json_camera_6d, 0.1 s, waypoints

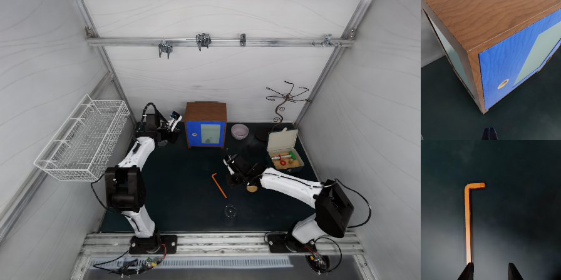R 101 197 859, -28 27 92, 88 -31 36, 31. L -164 -41 910, 52 -13 84, 77 49 -40, 0. Camera 883, 1 -64 -77
{"right": {"position": [0.101, 0.197, 0.859], "rotation": [-0.380, -0.913, 0.148, 0.880, -0.308, 0.362], "gripper": 0.031}, "left": {"position": [-0.164, -0.041, 0.910], "rotation": [0.362, -0.863, -0.352, 0.774, 0.489, -0.403], "gripper": 0.000}}

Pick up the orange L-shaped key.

{"right": {"position": [0.070, 0.220, 0.865], "rotation": [-0.436, -0.881, 0.183, 0.872, -0.363, 0.329], "gripper": 0.030}, "left": {"position": [-0.163, -0.040, 0.910], "rotation": [0.360, -0.865, -0.349, 0.775, 0.486, -0.404], "gripper": 0.000}}
